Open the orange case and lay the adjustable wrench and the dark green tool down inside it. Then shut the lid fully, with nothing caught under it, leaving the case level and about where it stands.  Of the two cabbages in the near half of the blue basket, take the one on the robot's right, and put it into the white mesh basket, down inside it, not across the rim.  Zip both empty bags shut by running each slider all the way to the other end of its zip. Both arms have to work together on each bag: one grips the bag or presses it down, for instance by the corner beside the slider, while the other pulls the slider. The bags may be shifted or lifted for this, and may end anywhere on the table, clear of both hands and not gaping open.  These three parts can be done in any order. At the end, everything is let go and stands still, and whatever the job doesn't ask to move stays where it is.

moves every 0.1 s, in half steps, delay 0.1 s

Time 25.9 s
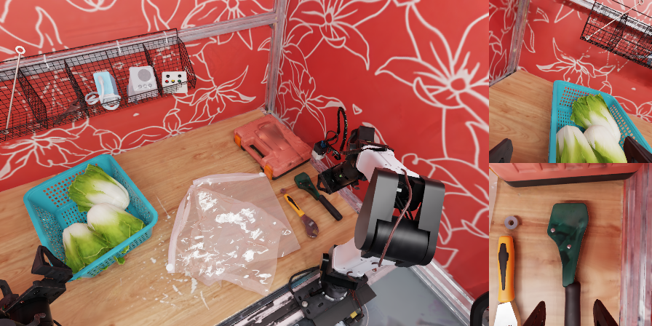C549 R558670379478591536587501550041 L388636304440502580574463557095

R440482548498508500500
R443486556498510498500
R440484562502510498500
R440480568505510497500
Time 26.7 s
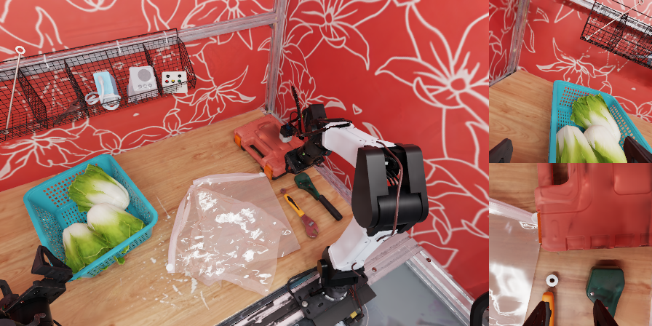C549 R536667393478592533587503550041 L388636304440502580574463557095

R436480569507508497500
R435484573508508500500
R435488573506508499500
R438494568506506499500
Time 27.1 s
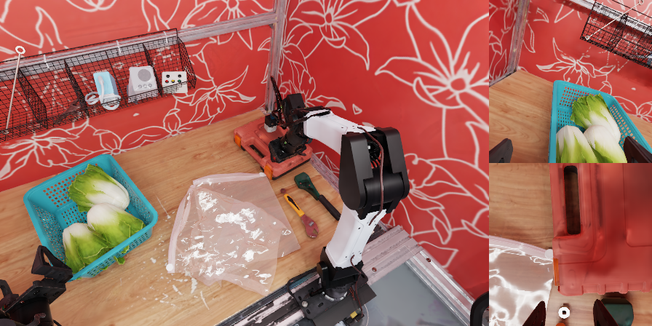C549 R524665404478591534587502549041 L388636304440502580574463557095

R444504569514500501493
R456514563520496502493
R464516560524494502500
R466512561526494505500
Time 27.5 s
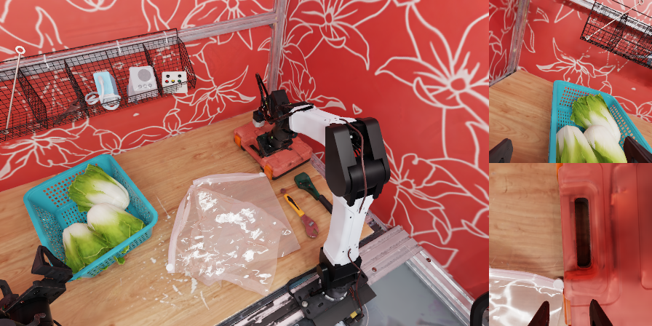C549 R518668410477590537586501551035 L388636304440502580574463557095

R472508550522494502500
R476510542518494501500
R479512535516494501500
R480514531514492501500
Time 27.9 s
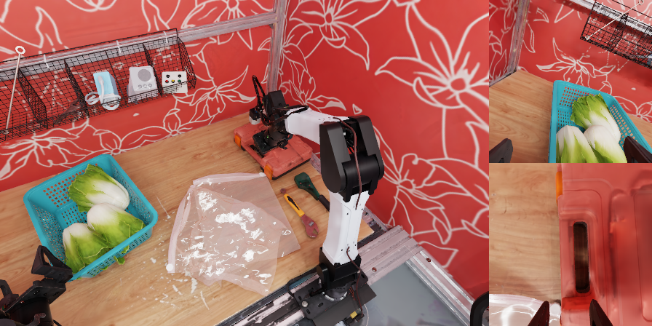C549 R515669415475587543585499552035 L388636304440502580574463557095

R480514529514492501500
R481514527514492501500
R479514525512492500500
R479514525512492502500
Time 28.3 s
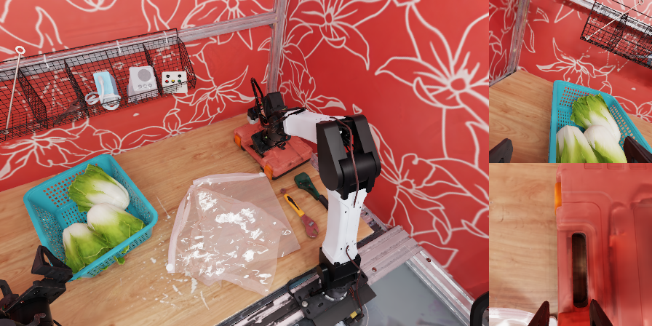C549 R514671418474585546585498553035 L388636304440502580574463557095

R482512521510494502500
R485508515510494502500
R486504512508496501500
R486504510506496501500
